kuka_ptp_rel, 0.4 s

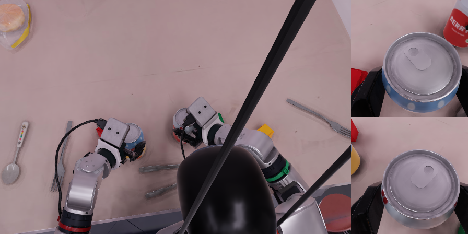R joints -34 -23 18 -23 40 65 -6, 341 -24 62, 69 50 -52, 59 -81 0, 65. L joints -18 42 0 -26 -35 57 -24, 322 116 69, 64 -56 -53, -64 -77 3, 65. Camera -105 94 906, 48 -10 -87, -20 -98 0

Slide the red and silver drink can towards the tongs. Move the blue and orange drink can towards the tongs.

R: GRIP(50.2)
L: PTP_REL {A1 1.66, A2 -0.62, A3 -1.36, A4 1.18, A5 1.63, A6 -3.20, A7 -0.18}
L: GRIP(49.5)
